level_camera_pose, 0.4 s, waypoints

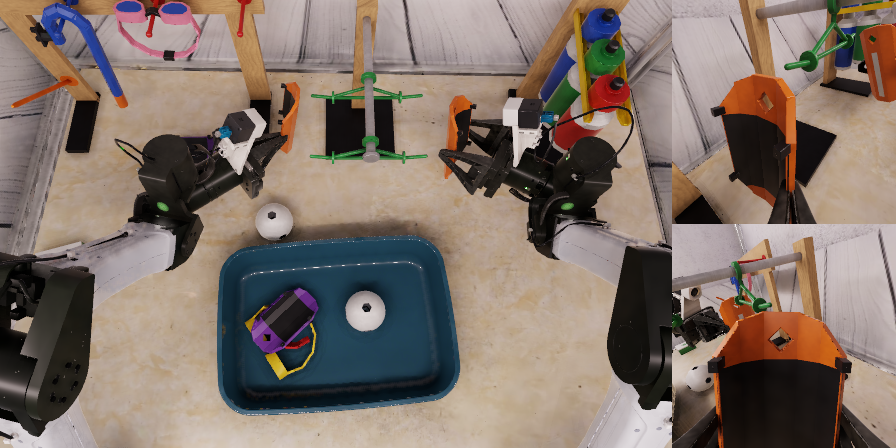R 189 618 360, -87 1 50, 48 26 84, 73. L -89 623 365, 77 14 62, 61 10 -79, 5. Camera 754, 0 94 34, 100 0 0
R547655340413501550548526584073 L478656341577514562561510421005

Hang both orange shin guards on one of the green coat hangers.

R545655344414491551548520585060 L478656341577514562561510421000
